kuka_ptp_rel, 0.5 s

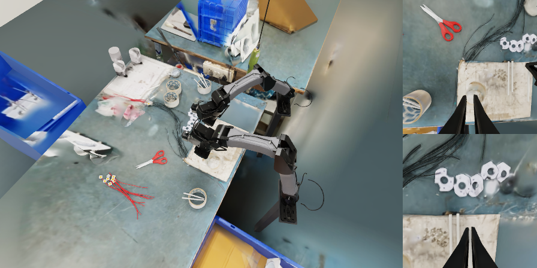R joints 36 139 126 -67 19 48, 445 -53 59, 31 -17 -94, -26 -96 8, 6. L joints -15 111 100 -54 7 -1, 450 174 150, 37 -22 -91, -29 -95 11, 14. Camera 364 702 1161, 8 -52 -85, -99 -15 0

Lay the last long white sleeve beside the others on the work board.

R: PTP_REL {A1 -0.25, A2 2.34, A3 1.60, A4 0.91, A5 -0.12, A6 0.21}
R: GRIP(2.0)
L: GRIP(12.5)
